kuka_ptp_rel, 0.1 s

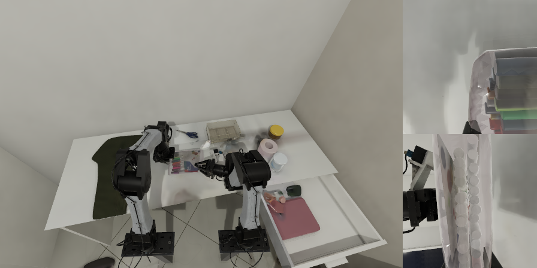R joints 7 117 29 70 -66 72, 327 -8 82, 29 95 -12, -2 -12 -99, 26. L joints -6 110 83 -62 7 -6, 354 144 78, -1 -11 -99, -1 -99 11, 2. Camera -122 0 883, 64 -3 -77, -3 -100 2

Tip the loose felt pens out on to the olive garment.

R: PTP_REL {A1 0.01, A2 -0.08, A3 -0.09, A4 0.09, A5 0.12, A6 0.11}
R: GRIP(0.0)
L: PTP_REL {A1 -1.75, A2 0.60, A3 0.75, A4 -0.76, A5 -4.03, A6 -1.99}
L: GRIP(0.0)
